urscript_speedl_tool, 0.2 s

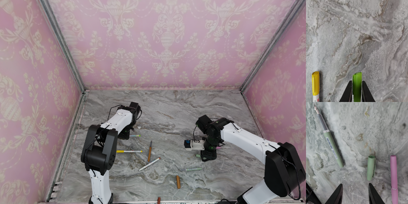R 272 824 321, -6 99 -13, 20 14 97, 37. L -171 841 445, -41 91 7, -2 -9 100, 13. Camera 891, 1 78 63, 100 -2 0

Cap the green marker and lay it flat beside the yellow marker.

speedl(in_tool([-0.017, 0.004, 0.002, -0.07, -0.02, -0.03]), a=5) # right
rq_move(150) # right
speedl(in_tool([0.000, 0.000, 0.000, 0.00, 0.00, -0.02]), a=5) # left
rq_move(238) # left
